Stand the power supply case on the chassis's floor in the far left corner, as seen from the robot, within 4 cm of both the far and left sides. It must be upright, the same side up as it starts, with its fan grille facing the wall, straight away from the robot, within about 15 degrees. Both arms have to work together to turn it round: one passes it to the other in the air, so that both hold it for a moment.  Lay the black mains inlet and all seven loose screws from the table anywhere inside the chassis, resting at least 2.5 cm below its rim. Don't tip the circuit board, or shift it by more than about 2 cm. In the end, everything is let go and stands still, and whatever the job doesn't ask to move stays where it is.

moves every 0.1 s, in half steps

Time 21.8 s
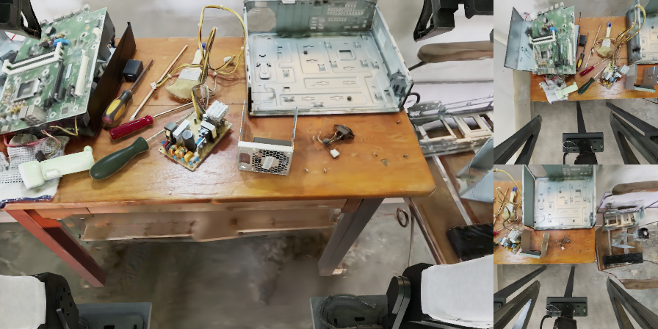C555 R566564343499589545600500502092 L428563340498589546600500505092

R516510506503490501460 L525514503500502500460
R534518512507480500460 L554528506500504500460
R531518511507480500470 L547524503500500500470
R526520511508470502488 L547518498504496502489
R527520516511464502495 L550520501507494503495
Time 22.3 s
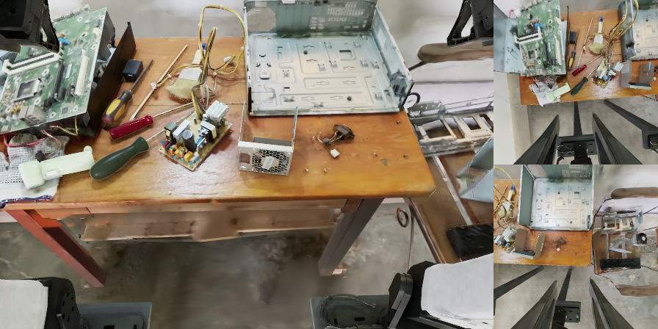C555 R572567345496588548600500509042 L439569342501589545600499499041

R535526518512460504500 L564528499506496501500
R519518514509466503500 L537518498504492502500
R517518515511464502500 L536518501504492502500
R524516518514462503500 L545522504505492504500
R536524519515460505500 L562530503504496502500
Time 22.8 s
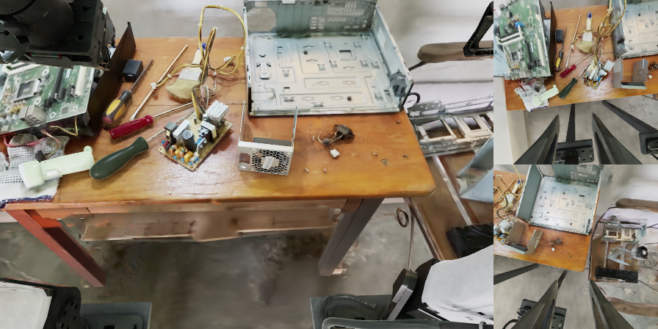C555 R581572348486586550597501525042 L452576343503589545600499495041

R523518516512468504500 L536520501504492502500
R505506511511476502500 L535518503504490502500
R493494507510484501500 L545524507506492501500
R494494506508490502500 L562534508504496502500
R498494504508494502500 L538528507502494503500
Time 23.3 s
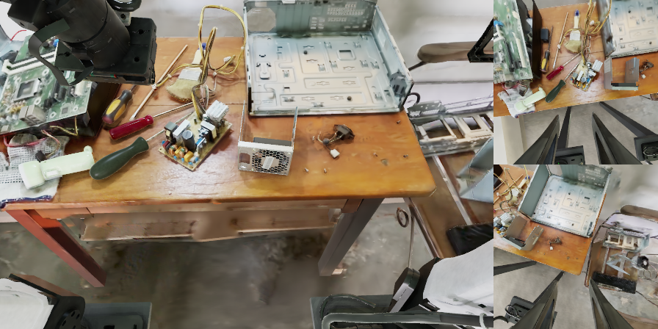C555 R583574349481584550594500535042 L465582343504589546600499493041

R498496504507496503500 L539528508500492504500
L545530511502492503500
L563538512502496503500
L539530508502494503500
L539530508502494503500
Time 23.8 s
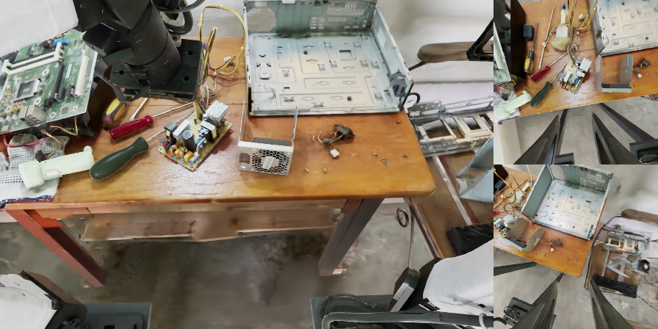C555 R582574350479583552593501537042 L477589344504589546600499492041

L545530511504494502500
L563540512502496503500
L539532508500494504500
L539530508503494505500
L548528512507496503500
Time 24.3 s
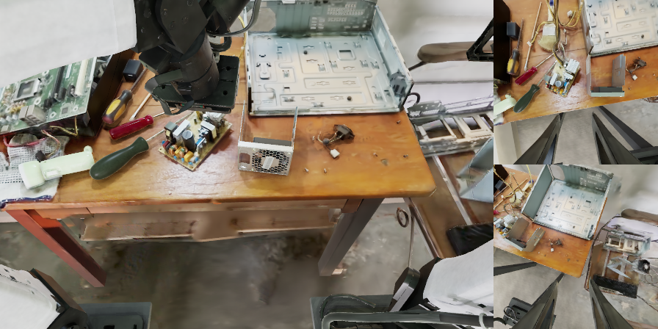C555 R582574350478583552593501537042 L489595346505588546600499491041

L564538514505498504500
L541530509502496503500
L541526512504496502500
L554520517507496500500
L569530518507498503500
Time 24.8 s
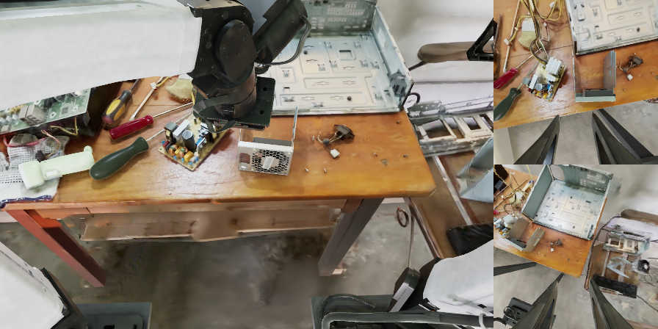C555 R582574350479583552593501537042 L500604346504589545599501488041

L551516517506496501500
L555506522509496499500
L565502527512496497500
L575510528512498497500
L555510519509498499500
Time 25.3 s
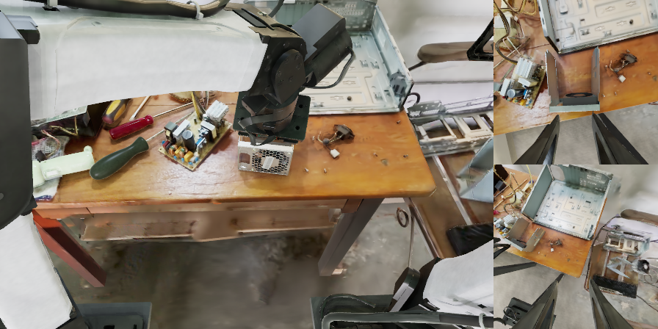C555 R582574349479583552593501537042 L511611347504589545599502486041

L544504520508496497500
L543496522509496496500
L546496523509496496500
L541498519509496499500
L534496519509496499500
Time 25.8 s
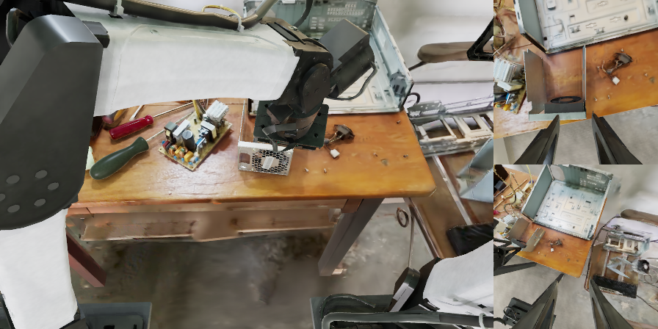C555 R582574349479583552593501537042 L519615348504589545599502486041

L529492519509496496500
L526490519509498496500
L526490519508498497500
L526490519509498499500
L527492516509498499500
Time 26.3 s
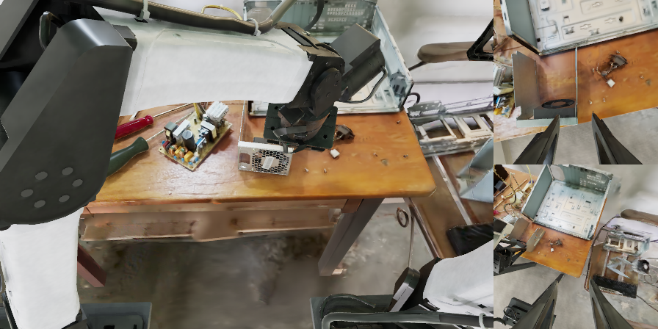C555 R582574349479583552593501537042 L523617348505589545599502486041

L520490516509498499500
L515488516508496497500
L511484517508496497500
L511484517508496497500
L511484517509496499500
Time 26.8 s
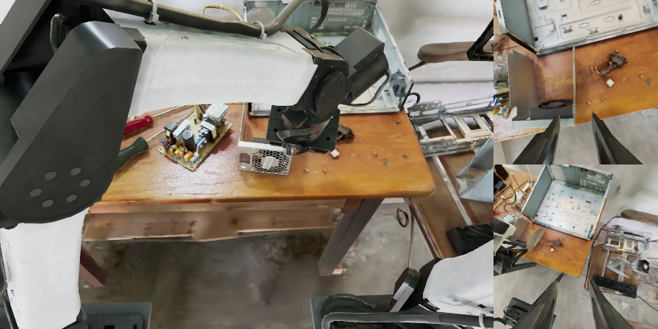C555 R582574349479583552593501537042 L524617349505589545599502486041

L511484517509496499500
L508488512506498498500
L504494507
L502498503
hold
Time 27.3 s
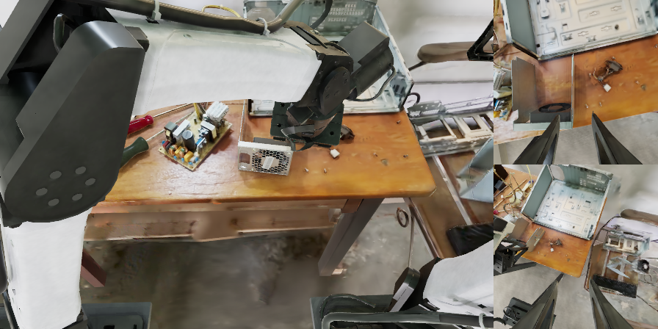C555 R582574349479583552593501537042 L525616350505588548599502487041

hold
hold
L500510519
L498520537
L497534543498504501500
L489540543
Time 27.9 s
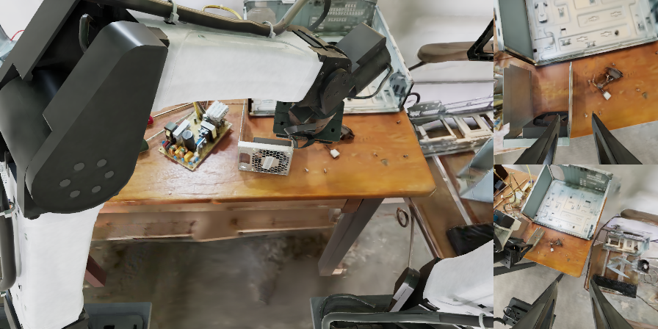C555 R582574349479583552593501537042 L526619355505587550599501488041

L491538534497506502500
L496526519497506502500
L498522511496506500500
L498520511496506500500
L496520512496504500500
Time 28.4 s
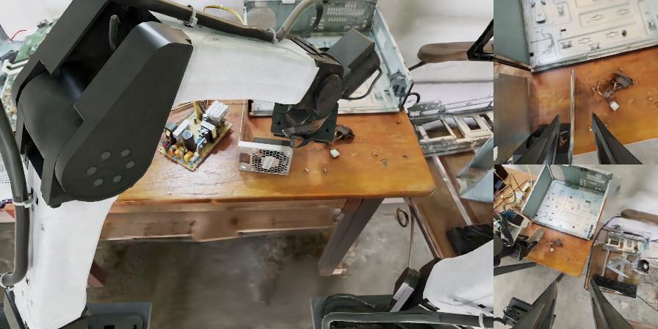C555 R582574349479583552593501537042 L526624359505586550599502487041

L495522510496504500500
L498520511496504500500
L498520511494504499500
L497522509494504499500
L495514508494504499500
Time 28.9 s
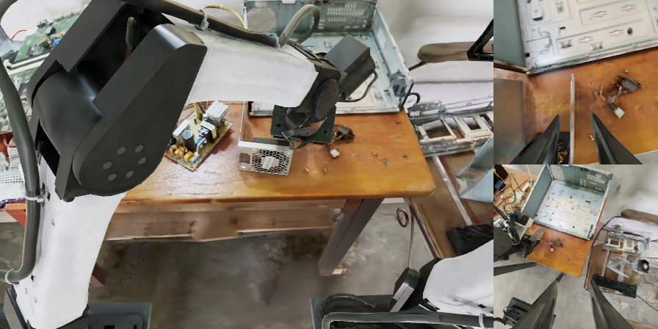C555 R582574349479583552593501537042 L526627361505586550599502487041

L495510503496504500500
L496506500496504500500
L496506500
L496506500
L496506500
L496506500
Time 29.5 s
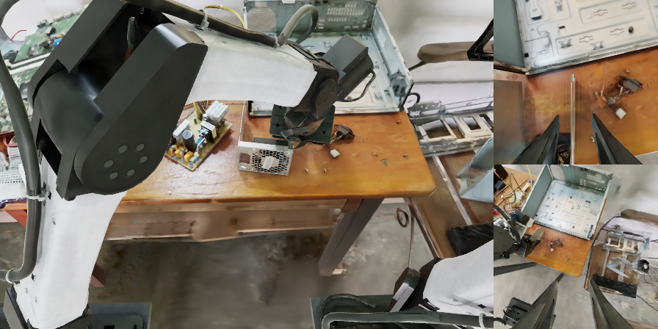C555 R582574349479583552593501537042 L526627362505587549599502486041

L497504499
hold
hold
hold
hold
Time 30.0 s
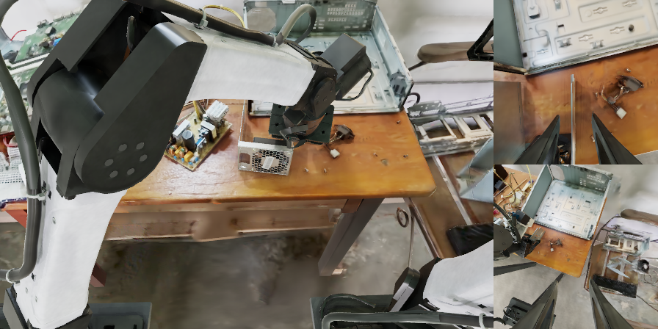C555 R582574349479583552593501537042 L526628362506587548599502485041

hold
L498502501500500500460
L498502501500500500460
L497502499500500500483
hold
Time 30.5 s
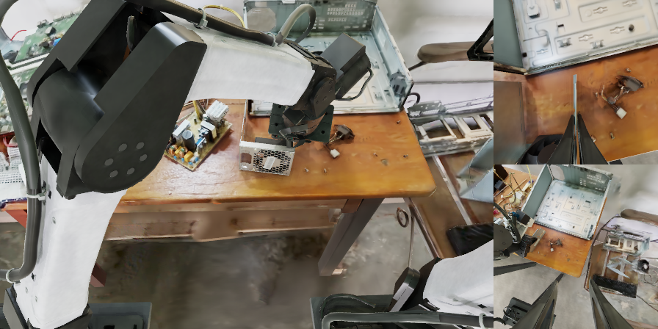C555 R582574349479583552593501537042 L526628362506587548599501485003

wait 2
L499472498
L497442499
L501434502
L508408509506500494497
L514382515511500491497
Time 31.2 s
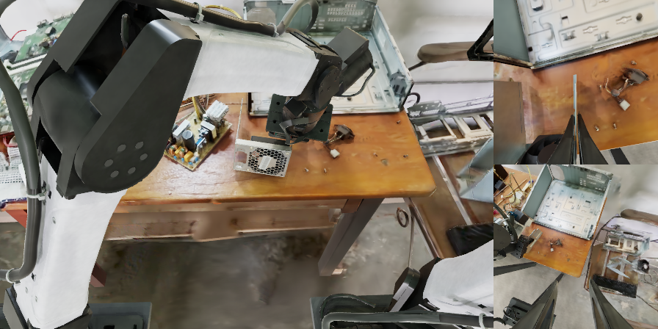C555 R582574349479583552593501537042 L524625359501590543599506485003

L516360518512498490497
L516376518514498489497
L513370516515504486497
L504366507513508487497
L500354504514512489497
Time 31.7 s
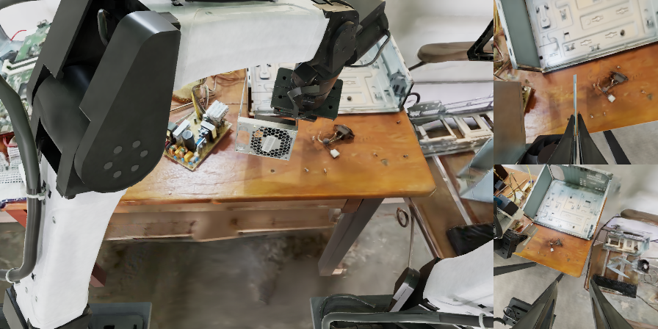C555 R582574349479583552593501537042 L525613360501591541598507483003

L498362501516526485497
L491380494515540483497
L483404485513550487497
L477430475509554492497
R479500504500488500500 L479448471507558496497
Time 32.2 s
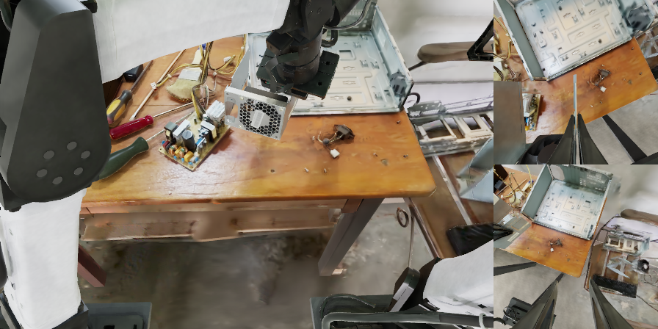C555 R582574349479583552593501537042 L522601359516590542592502461003

R456502509501478502500 L481452467507560496497
R430504517501464502500 L484448468507562493497
R408504519502454503500 L485442469509562492497
R428504513502462503500 L493442478511546491497
R427506516502460506500 L494444475511546491497
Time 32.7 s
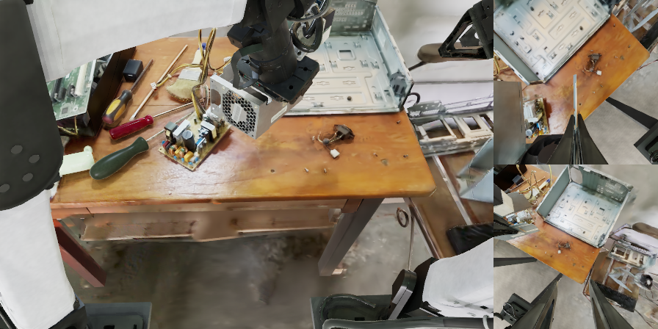C555 R572574352471582549585499552042 L518600355528590532575500434003

R419510519502456506500 L492448472510550489497
R431508518502462506500 L492450477508540490497
R428506521502460506500 L489448476511544491497
R419504522503454508500 L489448469509548492497
R402502525503446508500 L484446465508556490497
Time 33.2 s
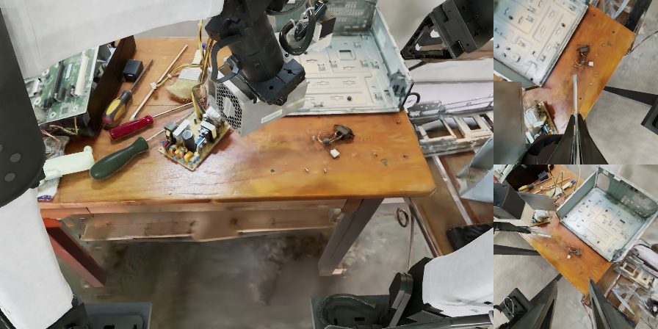C555 R559576354458582539571502571042 L516599352536591523556498417003

R400498526507444507500 L484444465510560489497
R399494527507444507500 L488442467510562486497
R399494527507444507500 L490440466512564485497
R399496527507444507500 L494434468514564484497
R399498525507444507500 L497428473516564480497
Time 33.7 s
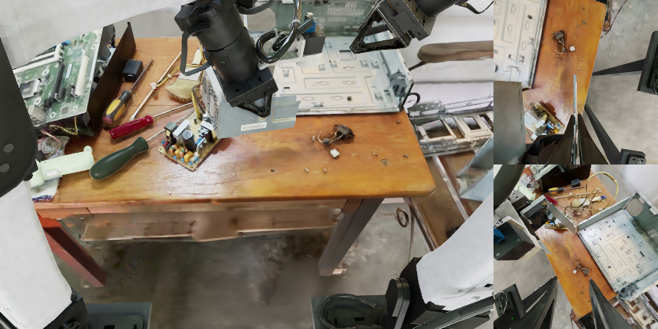C555 R541577360446580524543502590042 L510599345540591504526493404003

R427498516507460507500 L507428486518548479497
R425498517507460507500 L506436487518546479497
R417496518505456508500 L501442483514550484497
R428498518504462509500 L502446484512540485497
R429514515503468508500 L507450493514538484497
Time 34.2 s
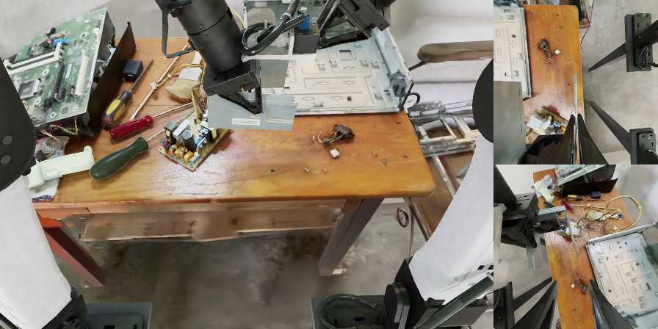C555 R528578363440579512522501598042 L507593341544590495499495400003

R429522512504474507500 L505460490509538485497
R439516509504478507500 L506466491507530486497
R445526507502484506500 L511466498509520485497
R453536504499490506500 L514466500510512486497
R454546499493492504500 L513466499509508487497
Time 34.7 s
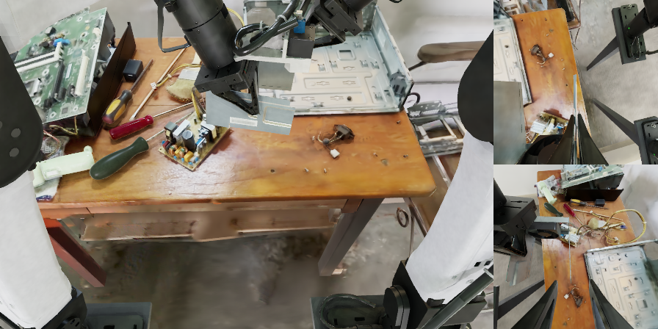C555 R520582365438578511513496599042 L506593340544589490486495401003

R461538492489494505500 L513466499507506488497
R467530493491496504500 L513466499504504488497
R469528496492496503500 L512468500505502490497
R468528495492496503500 L508478497503502493497
R470528493492496503500 L502486496
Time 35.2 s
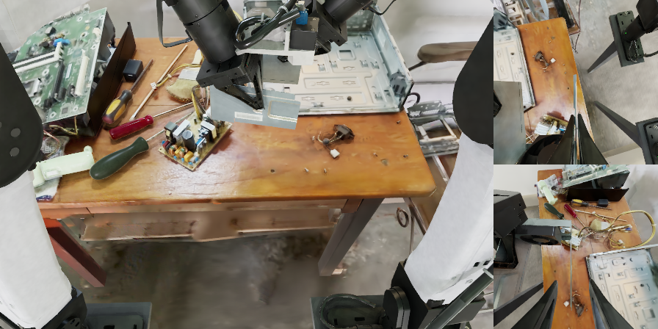C555 R516586365438578510512497599042 L508590340548587490484497401003

R472528494492498503500 L501488497
R474528493492498503500 L499490498
R474524493492496503500 L499492498
R477518491494496502500 L499492498
R481514493494496502500 L499494498
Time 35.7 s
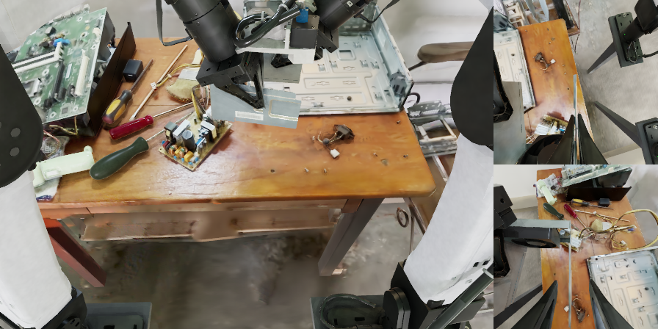C555 R514588366438577510513498599042 L508590340548587490484497401003

R483514492494496502500 L499494498
R484512494494496502500 L499494498
R486512493494496502460
R486512493494496502460
R487512494494496502483
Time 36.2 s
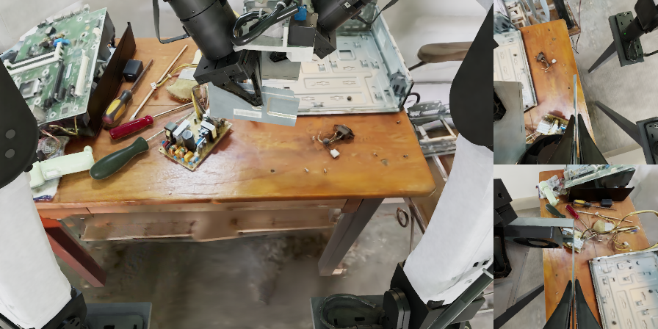C555 R513589364437577508512500599003 L507589340548587491484499401003

R491512501
R493512500 L504500500
R494510502 L504500500
R498508501 L506500501
R498508501 L506500501
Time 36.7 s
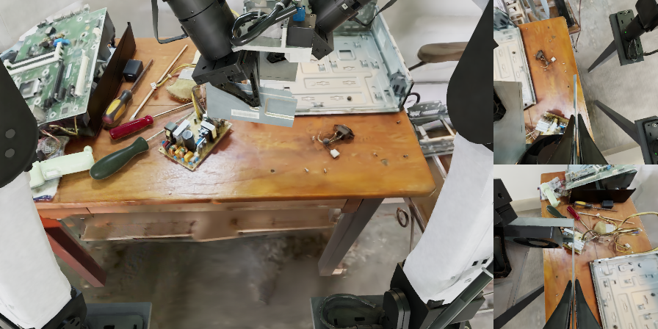C555 R512589365436576507511501599003 L506589340547588491485498401003

R500508500 L507498500
R501506502 L507498500
R501506502 L506500501
R501506502 L506500501
R501506502 L506498501
R501506502 L506500501
R501508502 L506500501500500496539
R501506502 L504500500500500496539
L496506493497500502523
R498478497504500507498 L486516493495498510500
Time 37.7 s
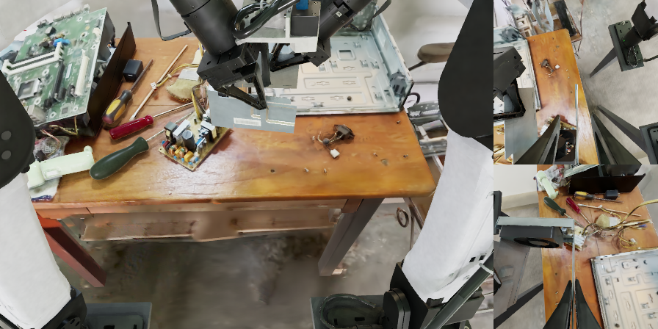C555 R513594365440580504511503599003 L509586341553585492484501401040

R495470496505500508498 L485520495496498512500
R495470496505500508498 L486520500498498511500
R495472496505500508498 L483488504499498510500
R495472496505500508498 L481458503498498508500
R495476496504500507498 L489458512
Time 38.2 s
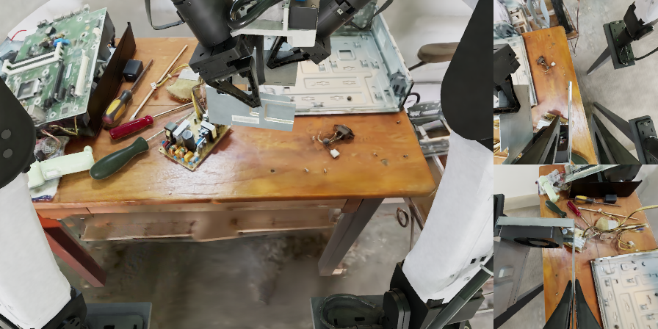C555 R512591365438578505511501599003 L507581338550586491484499401040

R504486507503508505498 L485458517503496498540
R515496519501518502498 L470462512499492498540
R521504522497522499498 L467456514500492496529
R537508531494534499498 L453478509501484487511
R550508544495544496498 L438500500502476477505
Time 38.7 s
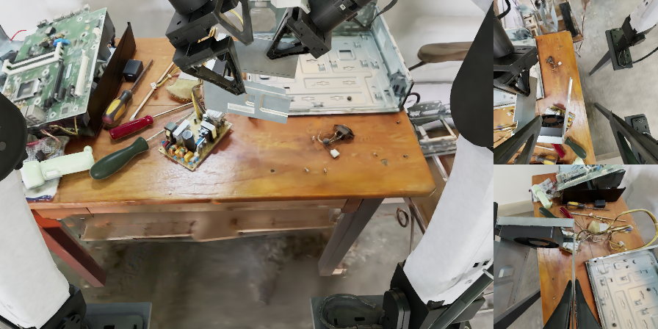C555 R513590368436576514520499598003 L500573340553584497492502400090

R546508535494538494498 L447508491499480479500
R549508535494542494498 L442506480496478476500
R553510542494546494498 L442512480497476473500
R546510535494540494498 L451516484493480478500
R553512537493544493498 L450510482495478474500
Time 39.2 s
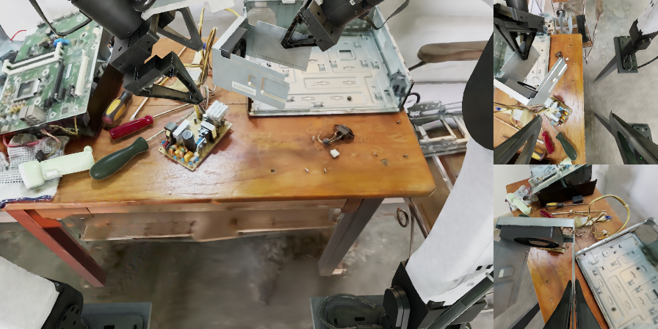C555 R519590375440575527541501591003 L487574338564577509509504400090

R554510544496548493498 L444514484498476471500
R548508538496540493498 L453514485495480477500
R557508540496546493498 L451510484497480473500
R558508546497550492498 L443512485499476469500
R551506538497542492498 L454514487498482475500
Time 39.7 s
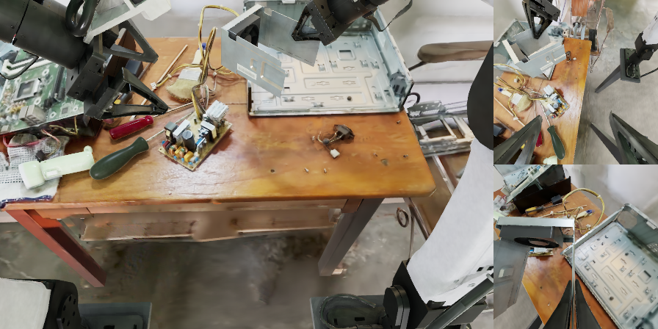C555 R524590382447576539561502579003 L474576335571567522529500404090

R559506540496546493498 L462508489502486477500
R565506549497552492498 L460508490504486476500
R572506560499560491498 L469510492502490482500
R578510562497564492498 L488504493503498486500
R578514569497566492498 L502504496501502490500
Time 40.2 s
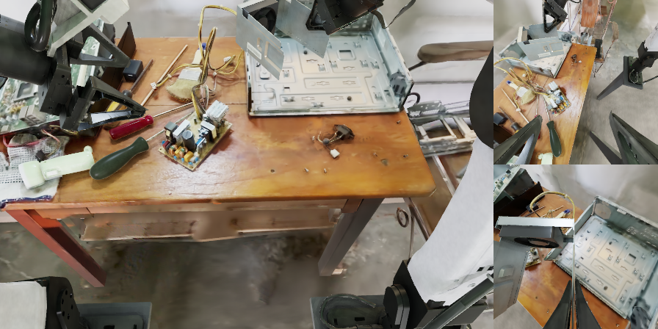C555 R531589389459576551580503560003 L467576334575560529537500407090

R579520575496566491498 L502508496500502493500
R569536589496564491498 L500508496498500494500
R562548603498560489498 L500508496
R552546600501554490498 L499506498
R540546595501548490498
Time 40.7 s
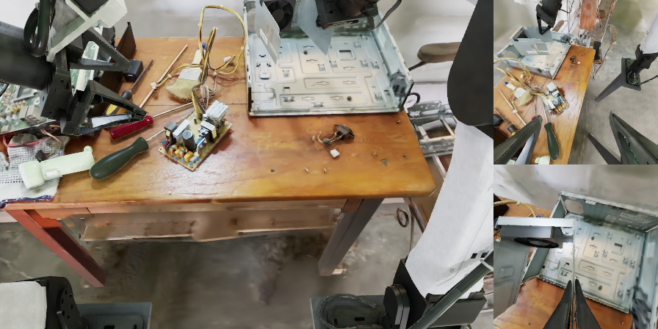C555 R538597401475578557594505534003 L468577333576558529537498407090

R531544596502544489498
R526544602505542490498
R519534578507532488498
R516540573506528487498
R514542577506528487498
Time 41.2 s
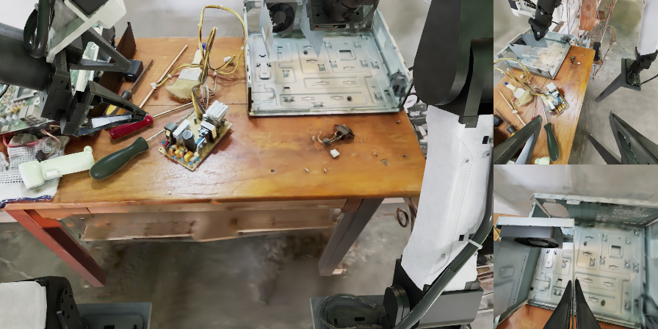C555 R538606413484579559598505519003 L468577333577557529537498407090

R511550591509528487498
R515544571506524487498
R513550561506520487498
R511544557507518486498
R509542558509516487498
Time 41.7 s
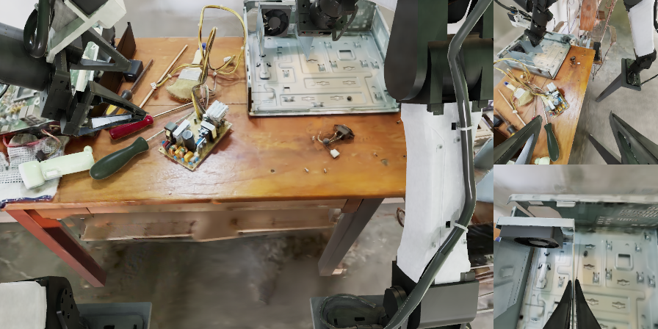C555 R535616422488580559599505513003 L467577333577557529537498407090

R509540551507514486498
R512532545507514486498
R517526541507514486498
R518520539510512486498
R518518536510512486498
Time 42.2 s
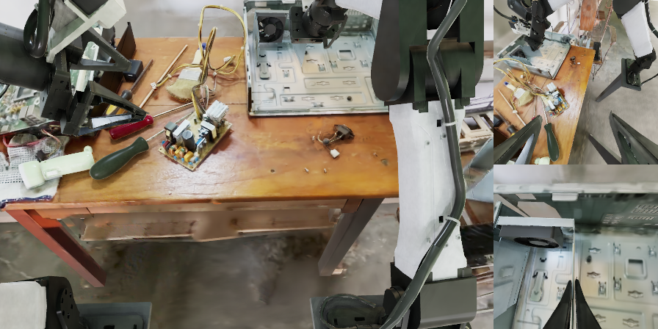C555 R534622426488580559599505513003 L467577333577557529537498407091

R519520533509512487498
R518526529506512487498
R518530529506512487498
R517530527506512487498
R517522527506512487498
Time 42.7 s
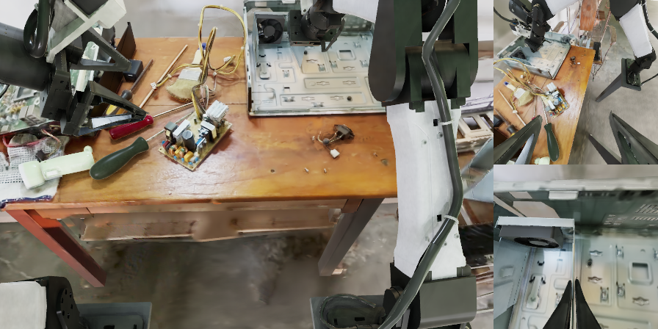C555 R533625427488579560599506513003 L467577333577557529537498407091

R520518523505512485498
R520516523505512485498
R520512523506512487498
R520510523507512486498
R520510523507512486498
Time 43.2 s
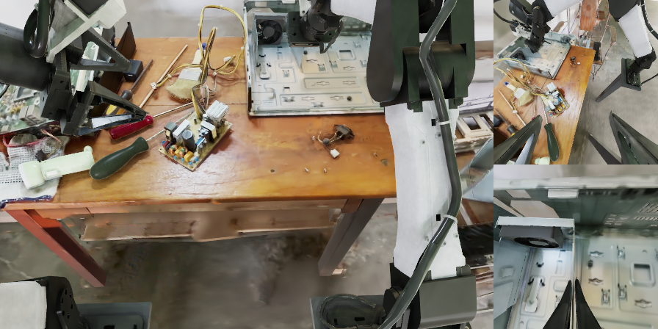C555 R533626428489579561599505512003 L467577333577557529537498407091

R522508519506512487498
R520508513502510489498
R519506507502508492498
R516506502500506493498
R509506499
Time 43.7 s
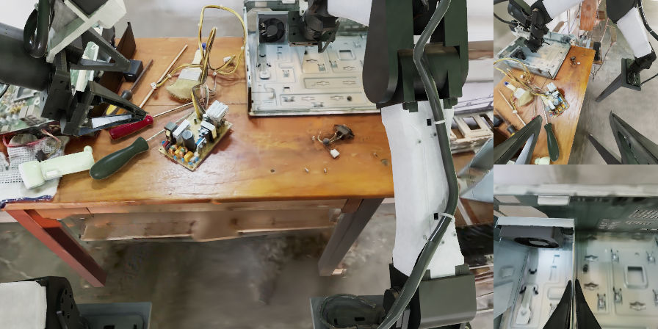C555 R535626430495578563600500508003 L467577333577557529537498407091

R506504498
R502504499
R502504499
R502504499
R502504499
R501504497
R501504497
R501504497
R501504497
R501504497
R501504497
R501504497
R501504497
R501504497
R501504497498500501531
R501504497498500501531
R501504497498500501518
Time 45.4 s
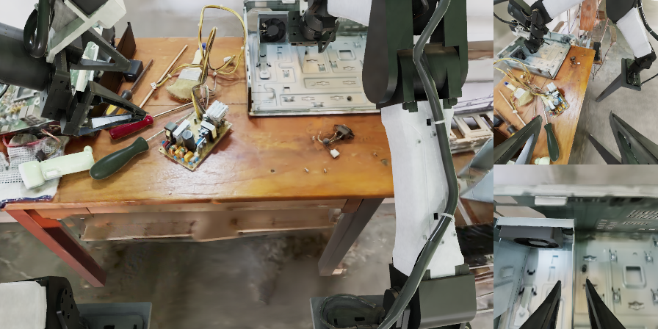C555 R535626430496578563600499508032 L467577333577557529537498407091

hold
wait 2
R500478481
R502454466
R508432435498506501526
R514404415499514503526
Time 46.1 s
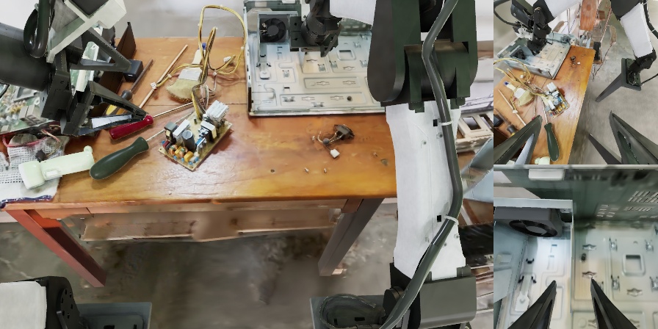C555 R536626423497581558600499506051 L467577333577557529537498407091

R518412410502524503512
R517440413500532504500
R514478426498530504500
R516500425493534504500
R521502418492536503500
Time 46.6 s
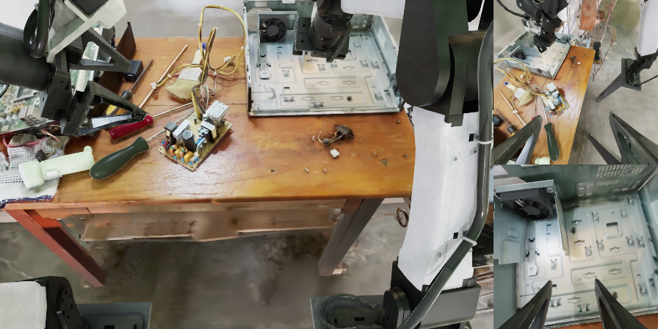C555 R539621407506584554599500489057 L467577333577557529537498407091

R518490429497534502500
R520480428499536503500
R523484421498538504500
R521490425497534502500
R521492425497536502500
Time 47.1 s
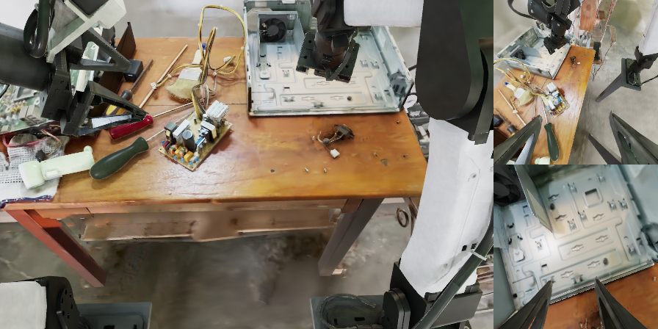C555 R542622393515587547595500469057 L467577333577557529537498407091

R522494419497538502500
R521494425497534502500
R522496424498534504500
R523500421498534504500
R523506418497532502500
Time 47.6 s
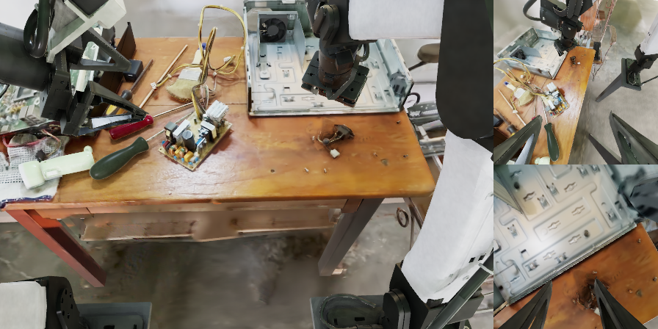C555 R546624378522590537587499450057 L467577333577557529537498407091

R515500445500524500500
R513502454502518499500
R511504455502516499500
R513506454500514500500
R511502462502512499500
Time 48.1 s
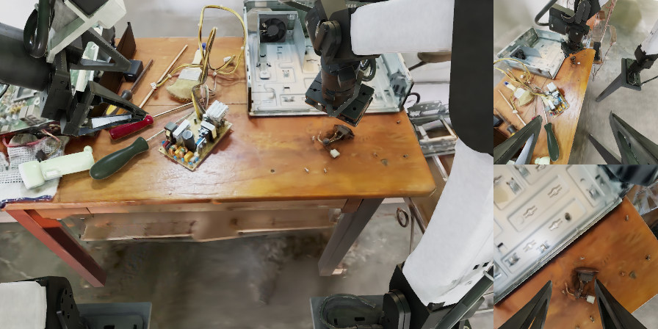C555 R548627370525591531580498441057 L467577333577557529537498407091

R510500467502510499500
R509498470502508499500
R507496474503508498500
R507496474503506498500
R509498473503506498500
